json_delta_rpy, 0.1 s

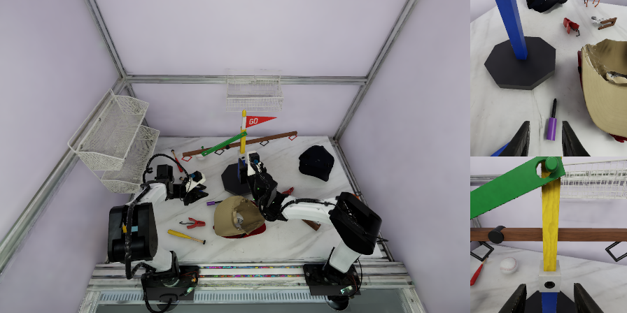R 378 14 245, 97 25 -1, 25 -97 1, 48. L 305 196 117, 28 -82 -50, -95 -33 1, 34. Camera -130 74 885, 64 -2 -77, -1 -100 1

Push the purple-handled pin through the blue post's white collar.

{"left": {"position": {"x": 0.7, "y": 3.0, "z": -5.5}, "rotation": {"roll": 1.0, "pitch": 0.3, "yaw": -0.8}}}
